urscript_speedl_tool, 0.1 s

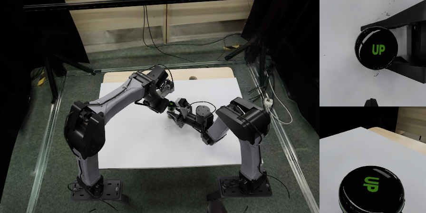R 43 780 441, -79 21 58, 60 3 80, 42. L -3 720 406, 32 95 5, 76 -22 -62, 0. Camera 840, -2 86 51, 100 2 0

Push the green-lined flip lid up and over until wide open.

speedl(in_tool([-0.008, 0.000, 0.003, 0.02, 0.02, 0.01]), a=5) # right
rq_move(255) # right
speedl(in_tool([0.006, -0.006, 0.022, -0.02, 0.01, 0.08]), a=5) # left
rq_move(255) # left
